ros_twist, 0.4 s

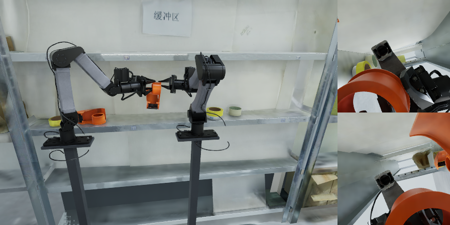R 240 -146 231, 39 92 0, -25 11 -96, 18. L 222 -100 227, 45 -89 -1, -25 -14 96, 45. Camera -841 -55 435, 94 -12 -33, -13 -99 0

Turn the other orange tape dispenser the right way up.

right_twist: {linear: {x: 0.000, y: 0.000, z: 0.000}, angular: {x: 0.00, y: -0.01, z: 0.00}}
right_gripper: {position: 0.000}
left_twist: {linear: {x: -0.001, y: 0.001, z: 0.001}, angular: {x: 0.01, y: 0.00, z: 0.00}}
left_gripper: {position: 0.046}
